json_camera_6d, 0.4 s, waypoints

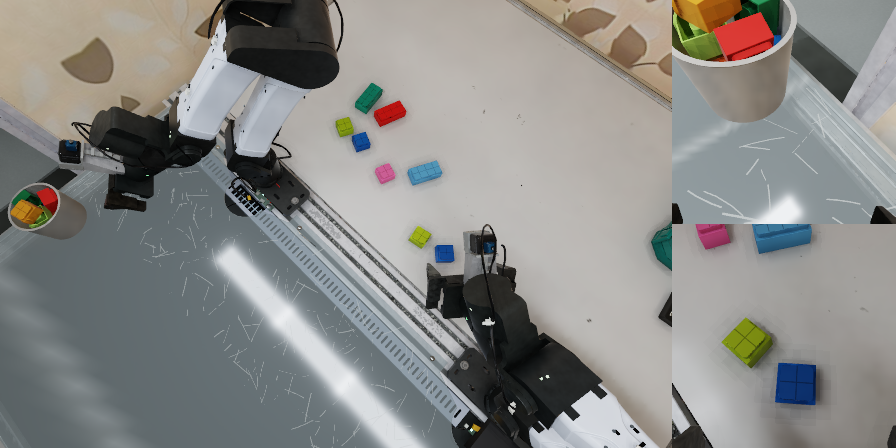R 213 77 640, -6 -48 87, 100 -8 2, 94. L -429 -79 696, -82 27 51, -14 -95 28, 94. Camera 714, -1 -29 -96
{"right": {"position": [0.213, 0.077, 0.640], "rotation": [-0.054, -0.873, -0.485, 0.997, -0.075, 0.024], "gripper": 0.094}, "left": {"position": [-0.429, -0.079, 0.696], "rotation": [-0.560, -0.156, -0.814, -0.136, -0.952, 0.276], "gripper": 0.094}}

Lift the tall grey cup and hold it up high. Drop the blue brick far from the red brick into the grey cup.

{"right": {"position": [0.215, 0.077, 0.641], "rotation": [-0.049, -0.871, -0.490, 0.998, -0.063, 0.013], "gripper": 0.094}, "left": {"position": [-0.459, -0.056, 0.665], "rotation": [-0.412, -0.172, -0.895, -0.220, -0.934, 0.281], "gripper": 0.094}}
